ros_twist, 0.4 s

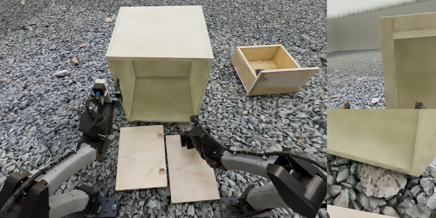R 308 -110 66, 79 20 -58, 25 -97 -1, 93. L 380 218 342, 95 -3 31, 0 -100 -8, 61. Camera -84 7 828, 57 1 -82, 0 -100 -2

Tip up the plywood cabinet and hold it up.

right_twist: {linear: {x: 0.001, y: -0.001, z: 0.001}, angular: {x: 0.00, y: -0.01, z: -0.01}}
right_gripper: {position: 0.093}
left_twist: {linear: {x: 0.012, y: -0.019, z: 0.009}, angular: {x: -0.11, y: -0.19, z: -0.03}}
left_gripper: {position: 0.060}
